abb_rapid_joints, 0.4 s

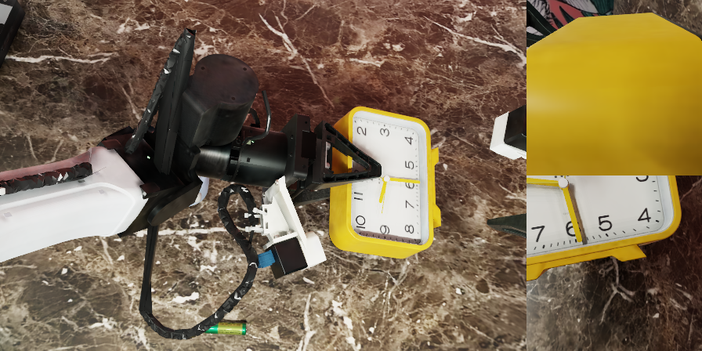R joints -2 110 94 -74 -40 -90, 368 -205 156, 3 64 -77, 100 -3 1, 95. L joints -33 109 58 27 43 106, 340 -59 139, 16 -94 -29, -10 28 -95, 40. Camera 124 -13 754, 30 8 -95, 25 -97 0
T_ROB_R: MoveAbsJ [-2.5,110.1,94.1,-73.6,-40.1,-90.1], vmax, fine, tool0;
T_ROB_R: g_MoveTo 95.3;
T_ROB_L: MoveAbsJ [-33.1,109.1,58.0,26.6,43.5,105.7], vmax, fine, tool0;
T_ROB_L: g_MoveTo 40.5;

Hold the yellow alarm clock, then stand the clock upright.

T_ROB_R: MoveAbsJ [-3.4,110.4,93.5,-72.8,-38.4,-79.3], vmax, fine, tool0;
T_ROB_R: g_MoveTo 53.1;
T_ROB_L: MoveAbsJ [-32.9,109.0,58.8,27.7,44.5,84.2], vmax, fine, tool0;
T_ROB_L: g_MoveTo 24.4;
